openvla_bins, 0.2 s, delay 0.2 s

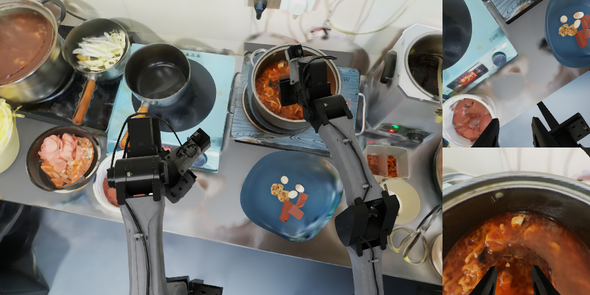R 187 -181 986, -17 -41 89, 97 -23 7, 41. L -86 60 788, 26 6 96, 72 66 -23, 38. Camera 1018, 0 -32 -95

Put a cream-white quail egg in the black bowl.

133 140 109 126 129 129 114 136 128 131 129 127 127 105
